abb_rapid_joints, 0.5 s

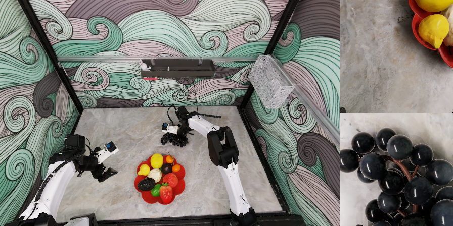R joints 22 139 112 -50 -15 -49, 461 -66 21, 11 33 -94, 96 -29 1, 61. L joints 9 67 48 -53 34 59, 247 248 152, 35 -50 -79, -83 -55 -1, 94. Camera -124 9 886, 68 -4 -73, -4 -100 2
T_ROB_R: MoveAbsJ [22.4,139.0,111.6,-49.9,-15.4,-48.9], vmax, fine, tool0;
T_ROB_R: g_MoveTo 61.0;
T_ROB_L: MoveAbsJ [9.0,66.5,48.2,-53.0,33.5,59.5], vmax, fine, tool0;
T_ROB_L: g_MoveTo 93.6;

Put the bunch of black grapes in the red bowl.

T_ROB_R: MoveAbsJ [24.1,129.9,112.7,-60.3,-15.3,-47.5], vmax, fine, tool0;
T_ROB_R: g_MoveTo 49.5;
T_ROB_L: g_MoveTo 93.5;
